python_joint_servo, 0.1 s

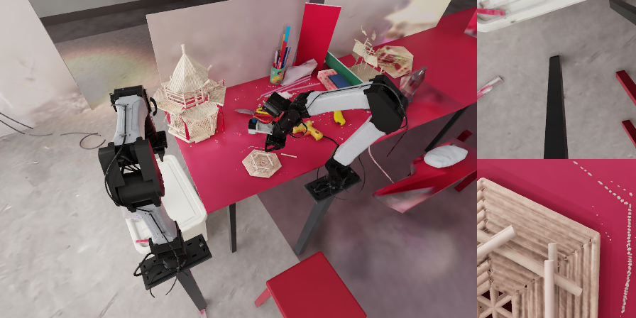R joints 31 75 42 -37 -7 -18, 225 -152 71, 24 28 -93, 77 -64 0, 30. L joints -12 91 85 -84 0 1, 268 253 176, -1 0 -100, -22 -97 0, 32. Camera -323 254 836, 56 -28 -78, -46 -89 0
right.servo_j([0.535, 1.301, 0.734, -0.647, -0.118, -0.318])
right.gripper.move(0.030)
left.servo_j([-0.208, 1.588, 1.476, -1.466, 0.003, 0.018])
left.gripper.move(0.032)

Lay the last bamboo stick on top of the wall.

right.servo_j([0.447, 1.262, 0.745, -0.832, -0.082, -0.408])
left.gripper.move(0.033)
